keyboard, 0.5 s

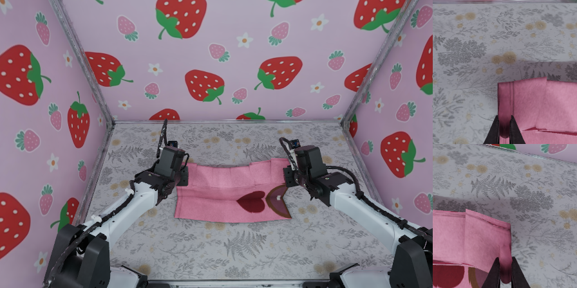R 262 745 490, -6 72 69, 98 -9 18, 12. L -140 751 487, 2 74 67, 100 -1 -1, 11. Camera 909, 0 77 63, 100 0 0

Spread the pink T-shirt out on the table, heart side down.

R> d2 r87 w84 i17 x12 L> r85 w84 i17 x11
